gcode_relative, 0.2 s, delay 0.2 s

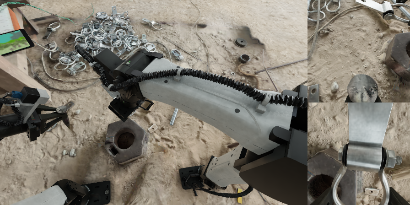R 260 42 148, 16 18 -97, 69 -72 -2, 68. L 253 257 168, 44 -69 -58, -84 -55 2, 19. Camera 57 0 570, 45 -12 -89, -14 -99 6

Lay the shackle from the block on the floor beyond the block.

T1 G91 G1 X9.3 Y5.6 Z-13.9 A1.0 B-0.4 C-7.9 S52.2
T2 G91 G1 X0.0 Y0.0 Z0.0 A0.0 B0.0 C0.0 S4.0
